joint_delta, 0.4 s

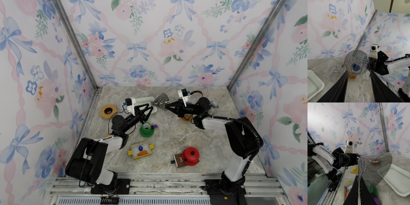R joints 23 107 57 63 -64 33, 352 3 256, 5 99 10, 93 -1 -36, 4. L joints -16 84 28 72 35 -37, 342 107 264, 60 -77 21, -75 -46 48, 49. Camera -120 83 879, 63 0 -78, 0 -100 1

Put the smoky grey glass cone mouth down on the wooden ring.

R500500500500502499496 L480520528474467513501
